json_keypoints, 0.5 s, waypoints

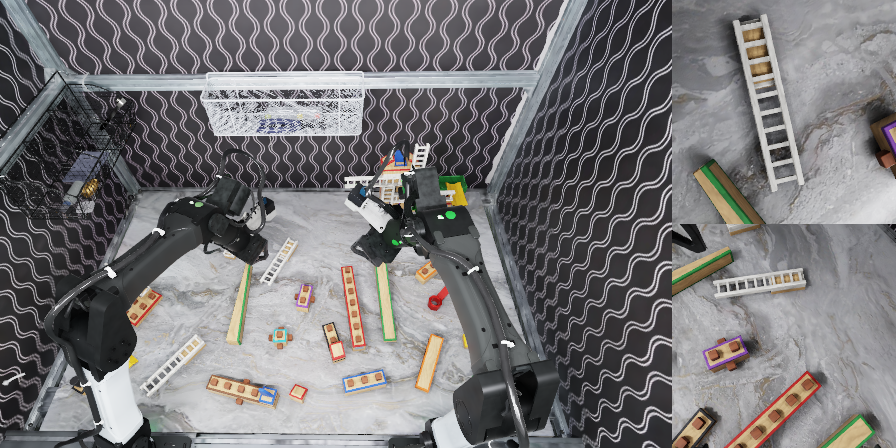R 360 -159 281, 41 56 -72, 81 -58 2, 70. L 413 96 154, 29 -29 -91, -59 -80 6, 46. Camera -101 -108 914, 62 1 -79, 1 -100 -1
{"right": {"points": [310.3, -225.9, 366.9, 323.4, -132.7, 279.8, 396.8, -184.9, 281.6]}, "left": {"points": [378.3, 129.9, 263.4, 393.0, 69.1, 155.8, 432.3, 122.1, 151.5]}}

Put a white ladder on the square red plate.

{"right": {"points": [310.3, -225.8, 366.9, 323.6, -132.8, 279.8, 396.6, -184.7, 281.6]}, "left": {"points": [428.3, 82.8, 192.0, 467.7, 28.5, 87.3, 495.2, 87.7, 87.3]}}
